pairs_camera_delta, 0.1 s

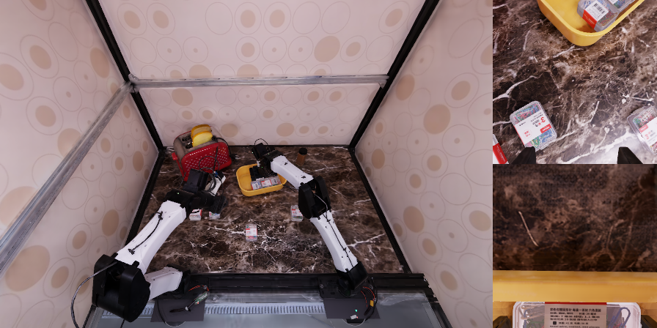R 79 60 1075, -8 32 94, 97 -19 15, 83. L -110 147 820, 39 18 90, 86 30 -42, 60. Camera 880, -1 -65 -76

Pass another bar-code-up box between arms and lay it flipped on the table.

R: position x=+0 y=+0 z=+0 grip=-1 | L: grip=-1
